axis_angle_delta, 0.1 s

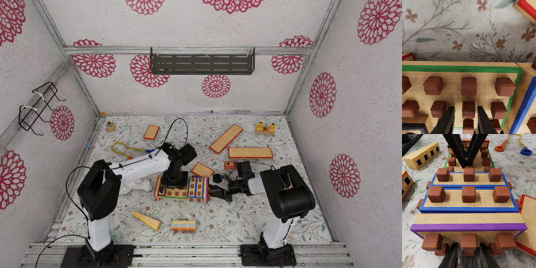R 246 -98 28, 5 89 -45, 100 -6 0, 27. L 250 51 61, -1 1 -100, -7 -100 -1, 28. Camera -130 -65 890, 63 1 -77, 0 -100 -1

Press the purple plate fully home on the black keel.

right position: 0.1 -0.5 -0.6; rotation: -0.82 0.03 -0.57 1.8; gripper: 2.7
left position: 0.5 -0.3 -0.3; rotation: -0.72 -0.70 0.00 0.5; gripper: 2.7
